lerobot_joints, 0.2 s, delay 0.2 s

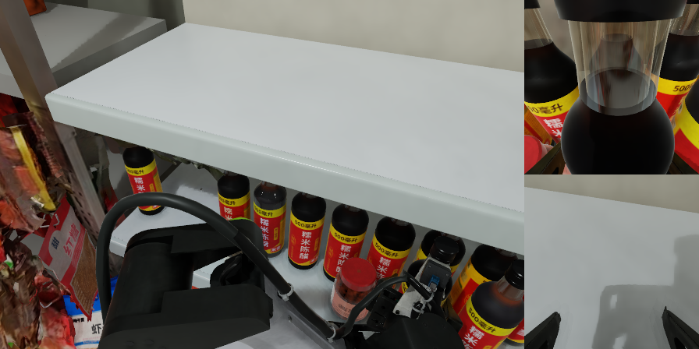R joints -19 67 103 -70 -15 -11, 274 -275 419, 85 -1 -52, 0 -100 1, 92. L joints -77 103 44 38 -50 -15, 220 -157 130, 88 -41 -22, -43 -90 -3, 75. Camera -132 39 638, 76 12 -64, 16 -99 0
{"right_j1.pos": -18.8, "right_j2.pos": 66.7, "right_j3.pos": 102.7, "right_j4.pos": -69.5, "right_j5.pos": -15.3, "right_j6.pos": -10.7, "right_grip.pos": 100, "left_j1.pos": -77.2, "left_j2.pos": 102.8, "left_j3.pos": 43.8, "left_j4.pos": 37.5, "left_j5.pos": -50.0, "left_j6.pos": -14.9, "left_grip.pos": 82}

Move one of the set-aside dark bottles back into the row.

{"right_j1.pos": -18.8, "right_j2.pos": 66.7, "right_j3.pos": 102.7, "right_j4.pos": -69.5, "right_j5.pos": -15.3, "right_j6.pos": -10.7, "right_grip.pos": 100, "left_j1.pos": -76.9, "left_j2.pos": 103.0, "left_j3.pos": 44.1, "left_j4.pos": 38.8, "left_j5.pos": -48.8, "left_j6.pos": -14.3, "left_grip.pos": 25}
